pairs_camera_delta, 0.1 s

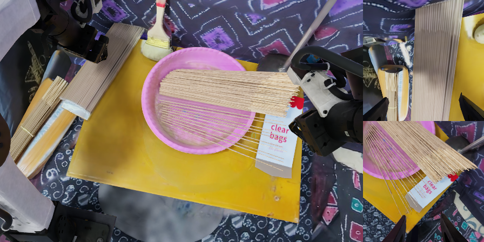R 218 -1 503, -17 -3 99, 85 -51 13, 43. L -227 -173 680, 9 11 99, 91 39 -12, 92. Camera 675, 0 -31 -95

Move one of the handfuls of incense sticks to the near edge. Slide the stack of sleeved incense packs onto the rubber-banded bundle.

R: position x=-38 y=-4 z=+18 rotation rx=+0.0 ry=-1.5 rz=-7.4 grip=-1 | L: position x=+12 y=-5 z=+20 rotation rx=+0.7 ry=+0.1 rz=+1.6
